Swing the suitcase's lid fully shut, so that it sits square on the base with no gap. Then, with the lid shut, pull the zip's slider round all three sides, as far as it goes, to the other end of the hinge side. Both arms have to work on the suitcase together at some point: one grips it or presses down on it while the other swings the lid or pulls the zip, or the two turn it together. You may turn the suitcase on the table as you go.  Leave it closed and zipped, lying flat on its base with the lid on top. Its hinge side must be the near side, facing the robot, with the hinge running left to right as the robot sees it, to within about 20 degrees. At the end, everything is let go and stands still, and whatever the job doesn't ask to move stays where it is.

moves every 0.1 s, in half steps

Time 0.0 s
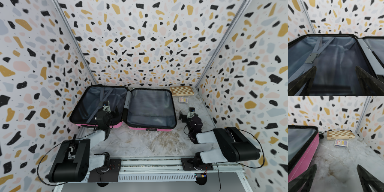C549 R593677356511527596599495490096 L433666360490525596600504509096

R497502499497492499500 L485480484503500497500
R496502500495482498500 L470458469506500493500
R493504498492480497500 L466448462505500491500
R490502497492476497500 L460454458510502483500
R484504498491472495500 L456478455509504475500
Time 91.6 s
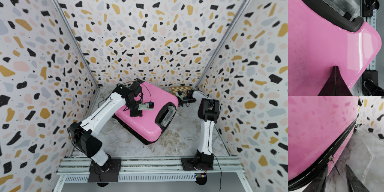C549 R566680384405531507511512599037 L497645328541591496501495400000

R501504487498500501477 L460588501481498538500
R502504482498500501487 L461588500481498538500
R502504482 L461588500481498538500
R503496490502500499481 L460588501481498538500
R503488497506500500481 L460588501481498538500
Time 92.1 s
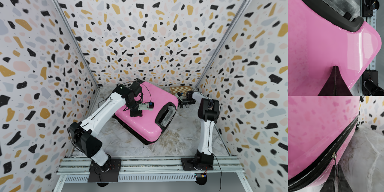C549 R566683381405531506511516598006 L497645328541591496501495400000

R504486499508500499494 L460588501481498538500
R504486500508500499496 L460588501481498538500
R504486500508500499500 L460588501481498538500
R504486500508500499500 L460588501481498538500
R504488500508500499496 L461588500481498538500
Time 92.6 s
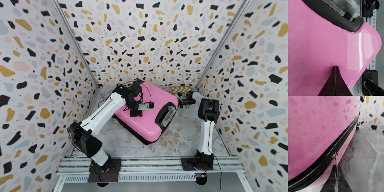C549 R566682381405530506511516598005 L497645328541591496501495400000

R503488503508500499496 L460588501481498538500
R503488503506500498496 L460588501481498538500
R501488504506500498496 L460588501481498538500
R501488502 L460588501481498538500
R501488502 L460588501481498538500
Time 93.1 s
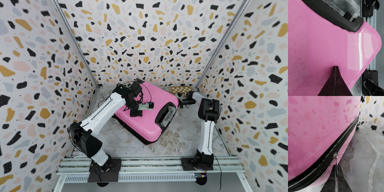C549 R566682381405531506511515598005 L497645328541591496501495400000

R501488502 L461588500481498538500
R501488504 L460588501481498538500
R501488504 L460588501481498538500
R499490503 L461588500481498538500
R499490503 L460588501481498538500
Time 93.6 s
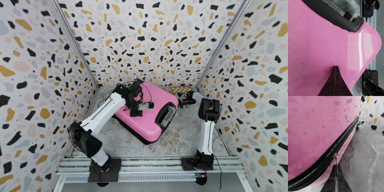C549 R566682381405532506511514598005 L497645328541591496501495400000

R499490503 L460588501481498538500
R501490504 L460588501481498538500
R499490503 L460588501481498538500
R499490503 L460588501481498538500
R507496497499502503496 L460588501481498538500
R516504492497506503496 L461588500481498538500
R530512477491510506496 L460588501481498538500
R544520465487514505496 L460588501481498538500
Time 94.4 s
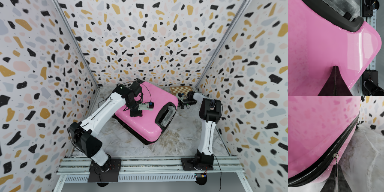C549 R568683379406533508513513598005 L497645328541591496501495400000

R551518454487518510496 L460588501481498538500
R552518447485522512496 L460588501481498538500
R545516439484524513496 L460588501481498538500
R535516437482522516496 L460588501481498538500
R521514434482520516496 L460588501481498538500
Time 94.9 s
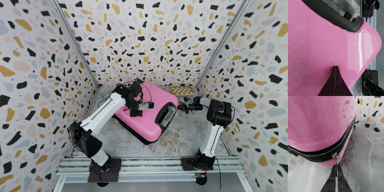C549 R576683369407532518523511597005 L497645328541591496501495400000

R512514433481520518496 L460588501481498538500
R501512431481518518496 L460588501481498538500
R492510430481518518496 L460588501481498538500
R482510432484516519496 L460588501481498538500
R473508431484514519496 L460588501481498538500
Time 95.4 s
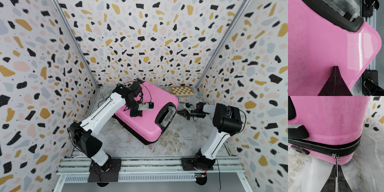C549 R575683356408530526530509595005 L497645327541591496500495400000

R459506430486510519496 L460588501481498538500
R448504428488508518496 L460588503481496538500
R451504442488506518496 L462588507482496537500
R447502442491502514496 L464588508482496537500
R443502439493500514496 L465588510482496537500
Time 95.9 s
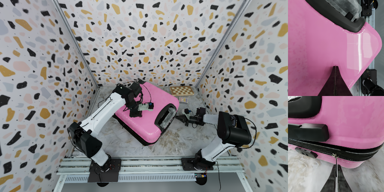C549 R569683344411531533536505593005 L497645326540591495500494400000

R446502440492500512496 L465588510484496536500
R442500435491500510496 L465588510484496536500
R440500431493500509496 L465588510484496536500
R444500436493498509496 L465588510484496536500
R443500432498494505496 L466588511484496536500
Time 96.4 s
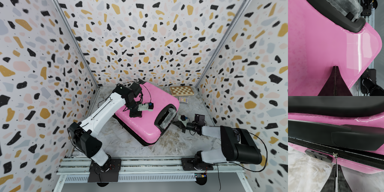C549 R561683332413534537539499592005 L497645326540592494500494400000

R442502430499492503496 L466588511484496536500
R446502433501490502496 L467588513484496536500
R444502430500484496496 L467588513484496536500
R443502426501480491496 L467588515485496534500
R447502433499480492496 L467588515485496534500
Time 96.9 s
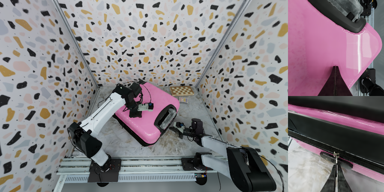C549 R552683320416541535533488594005 L496645325539592493500493400000

R446502429502478488496 L467588515485496534500
R443502428500474485496 L467588515485496534500
R452504437497478488496 L468588517485496534500
R451504436500478489496 L469588519485496534500
R447502431502480488496 L469588521488496535500
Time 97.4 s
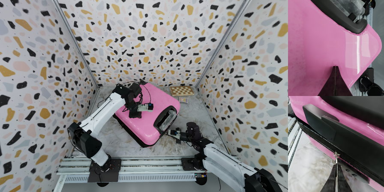C549 R544682309419550529519475595005 L496645324539592492500491400000

R456504444500484494496 L470588523488496535500
R459504445496490495496 L470588523490496534500
R457504446496494495496 L468588528490494534500
R450504440496498495496 L468588528491494536500
R453502441497504497496 L468588528491494536500
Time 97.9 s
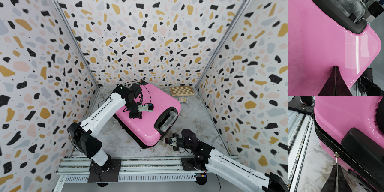C549 R536682299422556529512468594005 L497645323540591490499489401000

R455500451494510502496 L465588531492494535500
R453498458496516506496 L463588532493494537500
R449496469496522510496 L461588533493494537500
R442492473497526514496 L461588533494494539500
R436486485497532520496 L459588533494494539500
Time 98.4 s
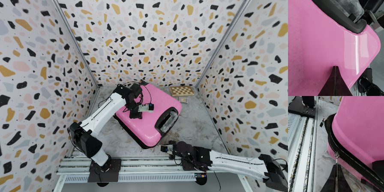C549 R529681289424556534517466593005 L497645323540591489498489401000

R429482496497540525496 L459588533494494539500
R435482509495542526496 L459588533494494539500
R443480518496546527496 L459588533494494539500
R452482530496546527496 L459588533494494539500
R460488535496546523496 L459588533494494539500
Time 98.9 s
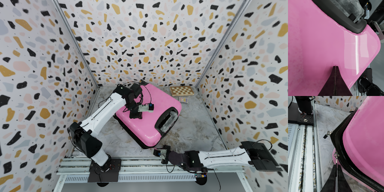C549 R518681285426553542528468590005 L497645323540591489498489401000

R470488538498540522496 L459588533494494539500
R474488536497538520496 L459588533494494539500
R478490537497536520496 L459588533494494539500
R476488537497536520496 L459588533494494539500
R477490539497536520496 L459588533494494539500
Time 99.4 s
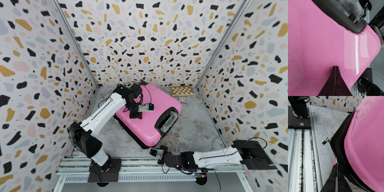C549 R514681285428552545534469589005 L497645323540591489498489401000

R479490539497536520496 L459588533494494539500
R475490540497536520496 L461588533493494537500
R481490538499534520496 L462588530493494537500
R485488538501532519496 L464588529493494537500
R489488537502528516496 L464588527491494538500
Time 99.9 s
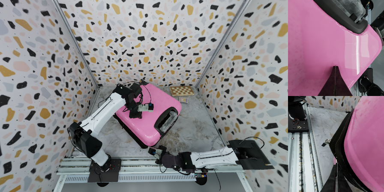C549 R512682286429552548539472588005 L497645324540591490499490401000

R491488536502528516496 L465588527491494536500
R491488536502528516496 L465588527491494536500
R491488536502528516496 L465588527491496538500
R492488535504526516496 L465588527491496536500
R494488533504524516496 L465588527491496536500
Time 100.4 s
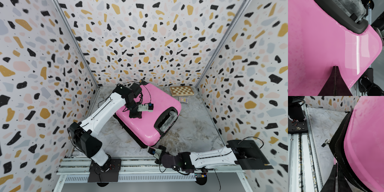C549 R512682286429551548540473587005 L496645324540591491499490400000

R494488533503524514496 L467588526491494536500
R496490527502516510514 L467588524491494536500
R495492521502510506505 L467588524491496536500
R498492512501504502509 L467588524491496536500
R503492512506504498500 L467588524491496536500
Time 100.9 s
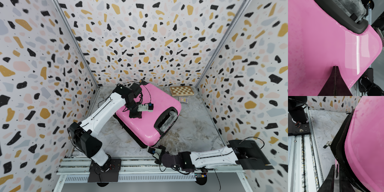C549 R511680285427551545539477589013 L496645324540591491499490400000

R509498501507504495509 L473560519494496524500
R516506496508506493505 L481530512496498512500
R519512494508508493500 L487512510498500505500
R530508490508510493500 L481484507501496502500
R541504488508512493500 L478456509504490499500
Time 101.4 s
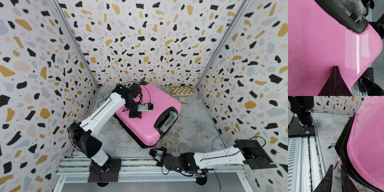C549 R512677281425550543536477590019 L495644324539591491499490400000

R541508495508514493500 L480450508504490499500
R562510510497510488500 L470436510509476496500
R582514521490504480500 L455436507510464494500
R598514534481504480500 L444442509512456493514
R602532541479504474500 L442448512512454493511
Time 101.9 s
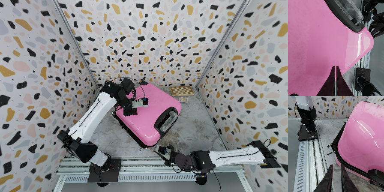C549 R522666283421547540538487591019 L488633325543590503514497401007

R596556537477504464500 L449466514509458494508
R591558535477504464493 L455482518505460496513
R585548535478506466493 L458488523505460496514
R580526539479508474495 L456486526507460495508
R555518524485502478500 L469486525507468495500
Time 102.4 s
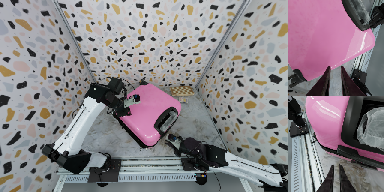C549 R539667294430559541548496588013 L479629324544589515536498407024

R550514523484502481500 L469486525509470494515
R552512527484504482500 L467486526509468494515
R561500545484512487500 L457486528510464494508
R542502531487506490500 L467486526511470496500
R536500526488502492494 L467486526511470496514
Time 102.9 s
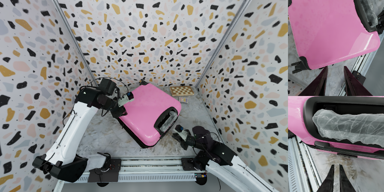C549 R551663302436563544557500582011 L472627325543587525551500414042

R538502530484502493494 L465486527511468496514
R550494549484510493500 L458486530510462494508
R534500538487506494500 L466486528511470496500
R529500536487500499496 L468486528513470495515
R533502541486500503500 L464486529513468495515
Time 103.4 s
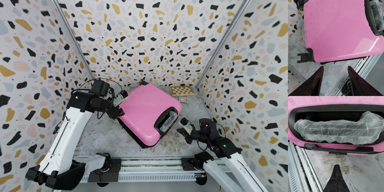C549 R560659310440565547565505576000 L466625326540585535564501424063

R549494558485508506500 L455488528513462495508
R532500543488502503500 L464486529513470495500
R526504544488496507500 L464484529513468495513
R531506550487496511500 L461484531513468495513
R546506568484502515500 L454486531513462495507
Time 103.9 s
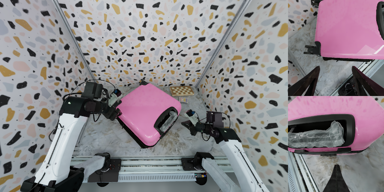C549 R569655321440564548570513570000 L459624326535583545577502436079

R531512550487498511500 L464486527513470495500
R522514549490492517500 L459484527515466494500
R520518557490490523500 L452482530517462493500
R524516559490492523500 L452484530515462494500
R508528559490492517500 L443480531517458493500
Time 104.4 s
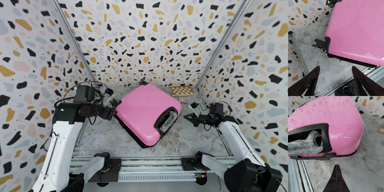C549 R575656332432559544567526569000 L452624327527579554588502453079

R491534553493494509500 L437478531519452493500
R476530553498496505500 L425480532520446492500
R465536553 L422476531522444491500
R470526544499498503500 L443478529519458493500
R480520536501498504500 L464478529516474496500
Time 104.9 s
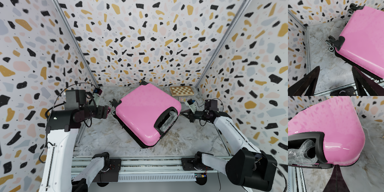C549 R570655340429555543564525573000 L441622327514575565598500478079

R485522545502494506500 L481482529512486497500
R480526558501486508500 L485486527511490500500
R470530576498478512500 L486488525509492501500
R461532593501472514500 L486488525509492501500
R454532596503468514500 L489488522507494502500
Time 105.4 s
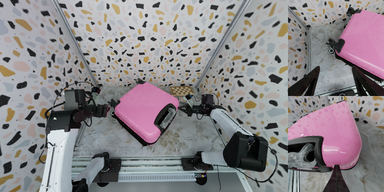C549 R568655352422549539556527578000 L440621329513572568598500482079

R446534590504466516500 L491492516504496500500
R441536584504466516500 L496496510
R435538580502466516500 L497494503
R431540575500466515500 L500496500
R425542571496466517500 L501496497
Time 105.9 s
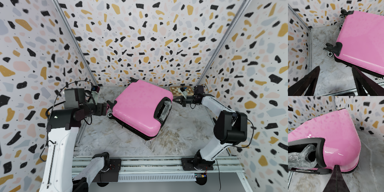C549 R561654371413540528540526588000 L439621331511572569599500484079

R417544563493468516500 L501496497
R414548555491468514500 L501496497
R408550551490470513500 L501496497
R405554548490472513500
R401558544494472511500
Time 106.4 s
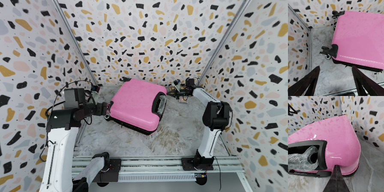C549 R550653386407533518526522594000 L439620331511571569599500484079

R398560541498472512500
R397564539504472511500
R396568535511470511500 L501502497
R396570531518470512500 L501502497
R397572528524472512500 L501504497
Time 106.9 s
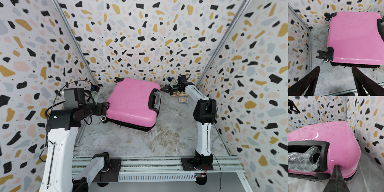C549 R538651396404525510513509599000 L439620331511571569599500484079

R397574523529474512500 L504502499
R396576524530474512500
R394578525532476511500
R392580526532476511500
R389582523530480512500
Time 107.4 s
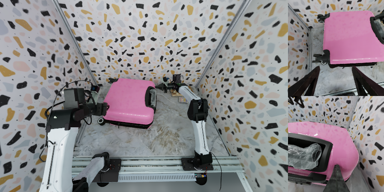C549 R527651404401515505503481598000 L439620331511571569599500484079

R383584520528482510500
R392586515521486509500
R399586510513488506500
R418588500501490502500
R433590494493492498500
